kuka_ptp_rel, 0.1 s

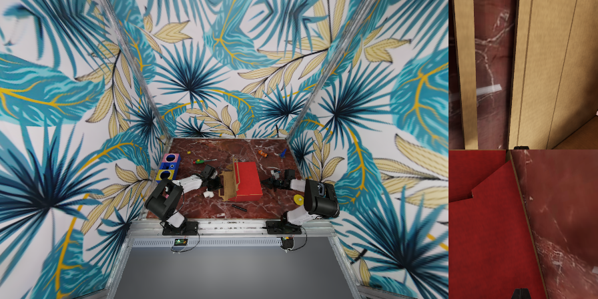R joints -14 90 29 -10 -57 23, 273 -227 47, 37 77 -52, -24 -46 -85, 0. L joints -30 90 41 -12 31 -47, 241 65 45, 8 -64 -77, 13 -76 64, 0. Camera -105 62 890, 63 -2 -78, -1 -100 2

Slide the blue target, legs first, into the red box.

R: PTP_REL {A1 0.15, A2 -0.06, A3 -0.08, A4 0.22, A5 0.10, A6 0.29}
L: PTP_REL {A1 1.05, A2 1.01, A3 1.85, A4 -2.65, A5 -1.16, A6 3.69}
L: GRIP(15.0)
